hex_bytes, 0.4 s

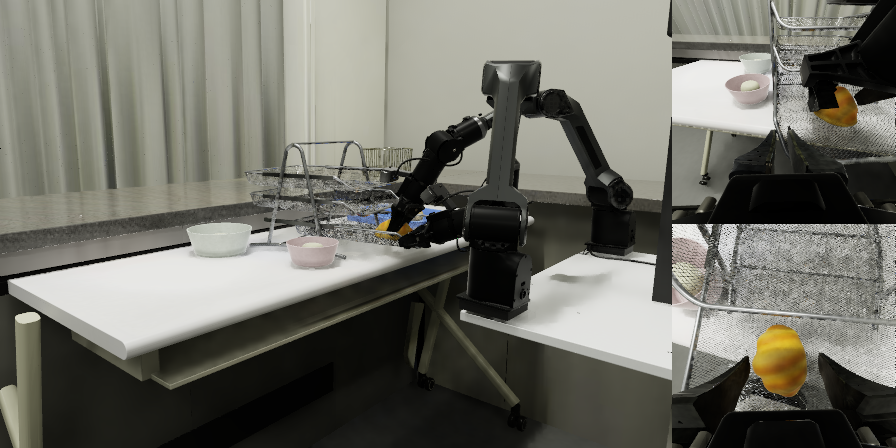R 144 231 1262, -45 87 21, 41 -1 91, 82. L 154 241 1149, -79 38 49, 53 -1 85, 17. Camera 301, 0 18 98, 100 0 0

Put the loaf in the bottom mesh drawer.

8AFA5A5AE7777DF8D92BE800800800800800800E23
